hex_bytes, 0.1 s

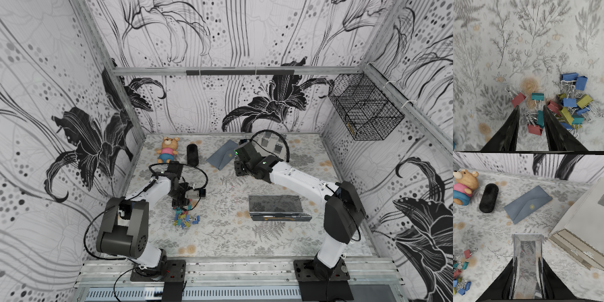R 63 702 508, -23 74 63, 96 8 25, 33. L -177 822 395, 26 95 14, 3 13 -99, 36. Camera 882, 0 76 64, 100 0 0

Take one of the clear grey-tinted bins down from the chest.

6E770C8BA9A77C2648AEF8047F4801800800800A07
